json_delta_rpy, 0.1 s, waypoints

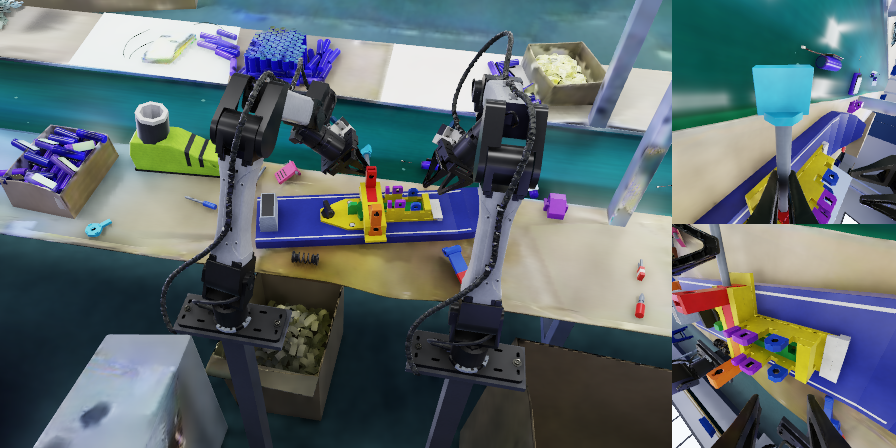R 329 -125 104, -20 53 -82, 21 -80 -57, 38. L 403 30 55, 14 -73 -67, 15 -65 74, 10. Camera -579 -89 970, 66 12 -74, 19 -98 0

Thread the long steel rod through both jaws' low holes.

{"right": {"position": {"x": -0.4, "y": -0.1, "z": -0.5}, "rotation": {"roll": -0.2, "pitch": 0.3, "yaw": 0.0}, "grip": 0.42}, "left": {"position": {"x": -2.2, "y": 0.1, "z": -2.0}, "rotation": {"roll": 0.5, "pitch": 0.9, "yaw": 0.5}, "grip": 0.00}}
